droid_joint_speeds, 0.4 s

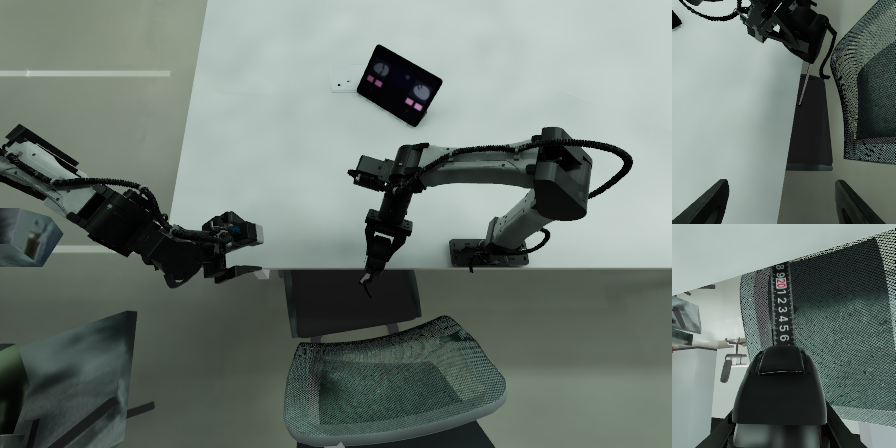R joints 71 96 62 -58 -50 89, -28 -97 122, -73 24 -64, -33 -94 2, 43. L joints -120 49 53 -56 -28 -29, -44 167 227, 14 -70 -70, -99 -16 -4, 76. Camera -205 2 856, 32 0 -95, 0 -100 0

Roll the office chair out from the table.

[-0.21, 0.03, 0.23, -0.58, -0.21, -1.07, 1.00, 0.59, 0.13, 0.18, -0.10, 0.17, 0.16, 0.20]
